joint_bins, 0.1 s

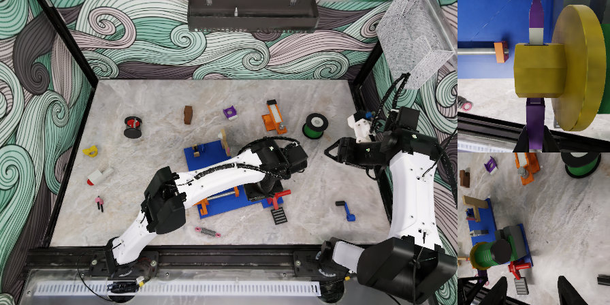R joints -19 73 69 -69 -31 -8, 270 -307 221, 42 41 -81, 0 -89 -45, 50. L joints -65 130 123 -83 -1 -81, 184 -97 122, 2 1 -100, 27 -96 0, 14. Camera -90 0 890, 48 -1 -88, 0 -100 1

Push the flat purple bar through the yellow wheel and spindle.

128 128 128 128 128 128 134 128 128 128 128 128 128 0
